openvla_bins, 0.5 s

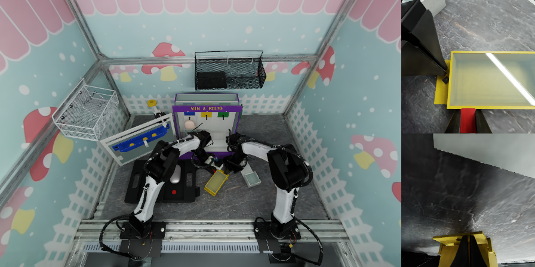R 145 218 928, -32 72 62, 54 67 -51, 0. L 69 209 921, 53 78 33, -61 62 -49, 16. Camera 881, -1 -62 -78

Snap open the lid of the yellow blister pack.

128 128 128 128 128 128 0 128 116 114 163 146 112 0
